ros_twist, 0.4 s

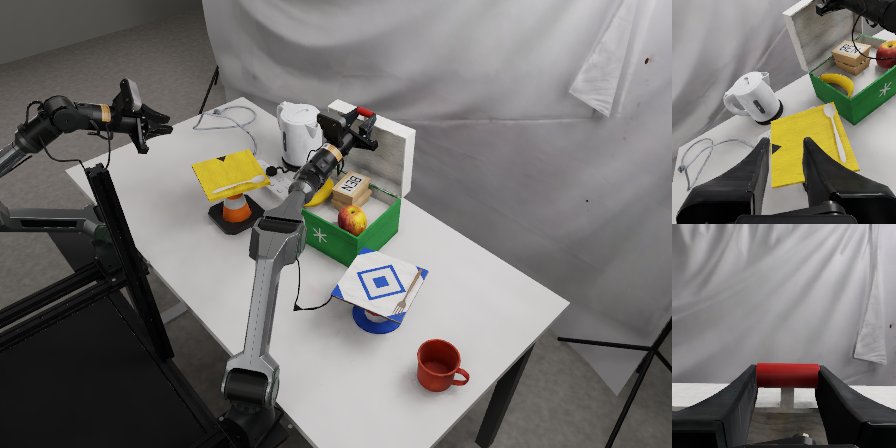R 596 26 334, 94 17 29, 17 -98 0, 44. L 189 277 362, 89 -12 -44, -30 -88 -38, 26. Camera -230 -798 1037, 49 55 -68, 75 -67 0

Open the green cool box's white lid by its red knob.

right_twist: {linear: {x: 0.016, y: 0.003, z: 0.001}, angular: {x: 0.00, y: -0.03, z: 0.02}}
right_gripper: {position: 0.034}
left_twist: {linear: {x: 0.000, y: 0.000, z: 0.000}, angular: {x: 0.00, y: 0.00, z: 0.00}}
left_gripper: {position: 0.026}
